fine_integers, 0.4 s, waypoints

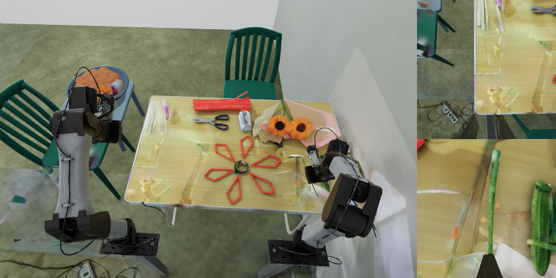R 289 -397 57, 27 5 -96, 20 -98 1, 2. L 274 339 331, 49 -3 -87, -1 -100 2, 21. Camera -185 1 985, 57 3 -82, 5 -100 -1
28892,-39666,5692,-30742,-3183,-4243,195,27449,33938,33119,30167,-63,7813,2098

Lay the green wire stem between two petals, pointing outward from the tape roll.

31687,-34593,9296,-29448,-8273,-4769,0,27432,33935,33129,30165,-65,7827,2186
